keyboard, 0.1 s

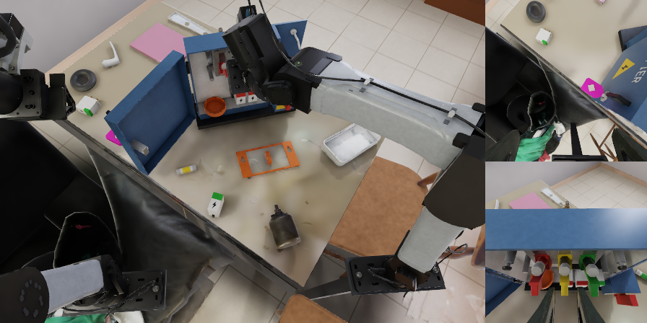R 14 458 474, -20 58 79, 97 0 25, 24. L -325 389 305, -5 89 46, 100 1 8, 92. Camera 693, 2 88 47, 100 -2 0

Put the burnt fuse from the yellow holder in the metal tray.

R> r1
